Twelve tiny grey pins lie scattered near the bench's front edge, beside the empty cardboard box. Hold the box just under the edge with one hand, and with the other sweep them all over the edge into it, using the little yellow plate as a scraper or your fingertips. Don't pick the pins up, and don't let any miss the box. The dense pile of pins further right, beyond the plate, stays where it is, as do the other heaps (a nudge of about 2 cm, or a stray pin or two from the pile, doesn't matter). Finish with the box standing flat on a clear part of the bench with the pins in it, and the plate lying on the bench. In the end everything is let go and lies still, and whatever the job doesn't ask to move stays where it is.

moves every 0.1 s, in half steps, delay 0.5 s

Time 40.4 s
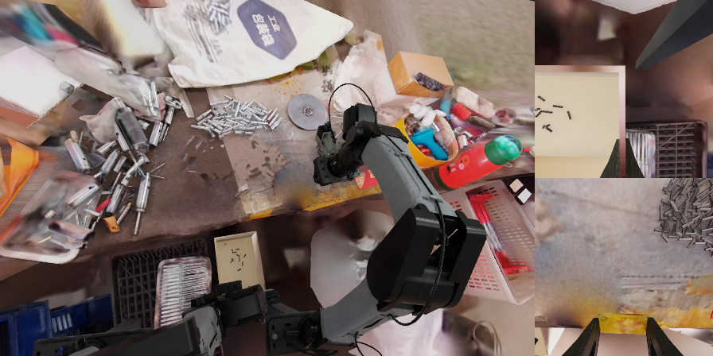C568 R573664310500600503597500525043 L523700231538593505519498402003

R498552475487500504490 L498432502505498495498
R499554473487502504490 L509426504506500491498
R498554475487502504490 L511418504504500491498
R499556473487502504490 L508402503504500491498
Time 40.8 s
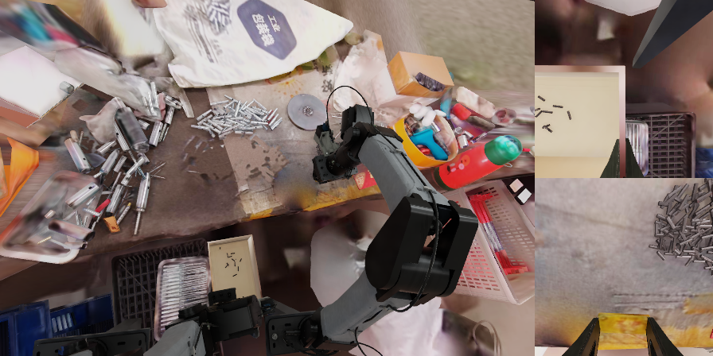C568 R574668313500600505596499526043 L519690227538593505519498402003

R497552473487502504490 L515422507504500489498
R497542473487502504490 L517420507504500489498
R497532473489502502490 L508418503503500492498
R496528475489502502490 L504406503503500492498
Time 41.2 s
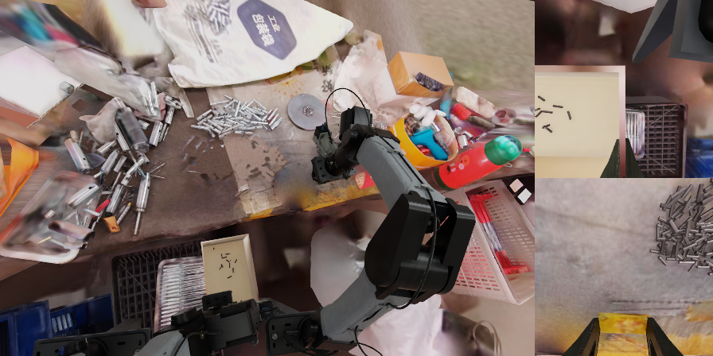C568 R574671313500600506596498527043 L516680227535594505520498402003

R496528475489502502490 L513422506504500489498
R498524475489502502519 L517418507504500487498
R498522475489502502519 L507414505504500491498
R498518477489502502513 L503402505503500492498
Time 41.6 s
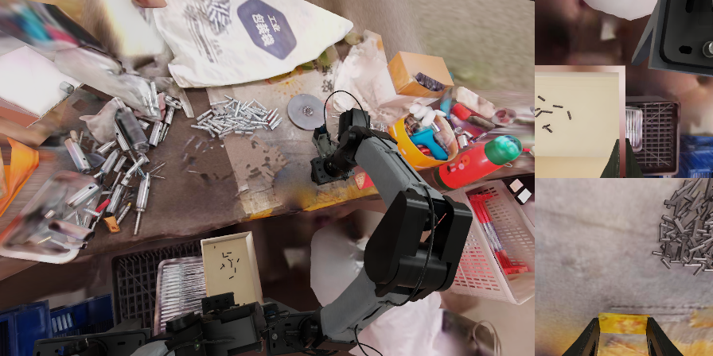C568 R574672313500600505596499527043 L516668227535593505520498402003

R498518479491502502500 L511418506504500489498
R499512484491502502500 L510432534504500487498
R499506484493502503500 L496446556503500492498
R500502488 L488452567503502494498
